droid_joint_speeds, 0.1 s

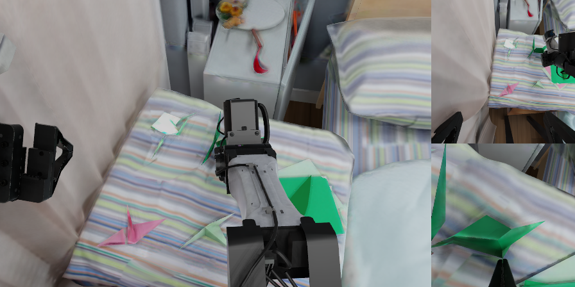R joints 13 121 84 -20 7 -8, 512 -46 40, 56 0 -83, 26 -95 17, 2. L joints 14 78 113 -87 9 11, 280 182 375, 63 0 -78, 0 -100 0, 93. Camera 103 -55 701, 55 9 -83, 17 -99 0

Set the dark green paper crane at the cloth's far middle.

[0.02, -0.02, -0.01, 0.00, 0.01, 0.02, 1.00, 0.00, 0.00, 0.00, 0.00, 0.00, 0.00, 0.00]
